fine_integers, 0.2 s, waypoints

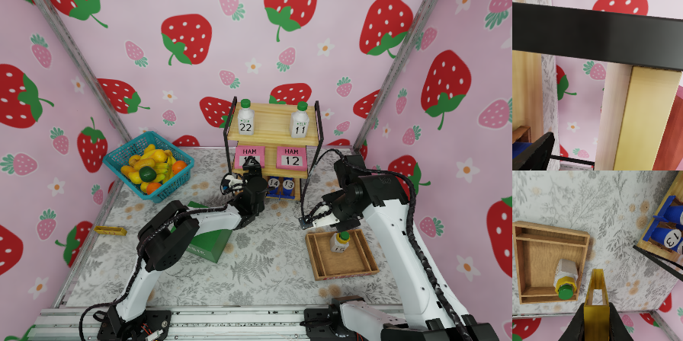R 240 -272 215, 26 9 -96, 91 30 27, 17. L 484 -45 162, 99 8 -7, 7 9 99, 84. Camera -52 -59 791, 63 0 -77, -1 -100 0
23968,-27194,21543,17369,24015,3314,1703,48398,-4516,16240,11556,13610,11690,8373

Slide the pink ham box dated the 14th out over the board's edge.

24040,-27217,21613,17369,24048,3341,0,45196,-3674,17991,12596,13811,11991,8351
